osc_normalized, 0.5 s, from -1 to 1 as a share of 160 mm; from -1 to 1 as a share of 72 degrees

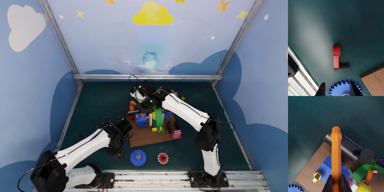R 350 66 193, 34 37 -86, 73 -68 0, 13. L 136 200 83, 3 6 -100, 93 -37 0, 36. Camera -132 60 879, 64 -2 -77, -1 -100 2

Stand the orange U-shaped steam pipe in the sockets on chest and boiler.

[-0.003, -0.010, -0.030, -0.005, 0.005, 0.000, 1.00, 0.000, 0.000, 0.000, 0.000, 0.000, 0.000, 0.23]
